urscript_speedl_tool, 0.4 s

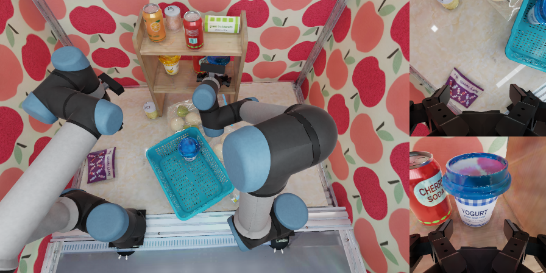R 42 714 683, 19 51 84, 98 0 -22, 74. L -350 668 419, -2 100 -2, 78 1 -63, 85. Camera 967, -1 88 47, 100 1 0

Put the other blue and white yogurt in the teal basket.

speedl(in_tool([0.029, 0.000, 0.050, 0.08, -0.01, -0.05]), a=5) # right
rq_move(32) # right
speedl(in_tool([0.000, 0.000, 0.000, 0.00, 0.00, 0.00]), a=5) # left
rq_move(0) # left
